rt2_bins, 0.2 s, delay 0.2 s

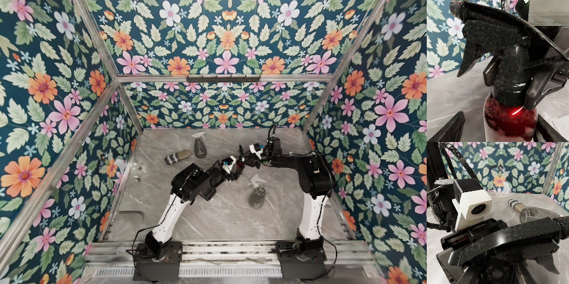R 401 -81 132, -3 99 -10, 100 3 3, 30. L 407 -68 85, 64 -77 2, -77 -64 -1, 72. Camera -113 69 903, 64 0 -77, -1 -100 0

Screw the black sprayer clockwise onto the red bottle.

0 128 128 128 128 129 128 198 128 128 129 127 129 99 56
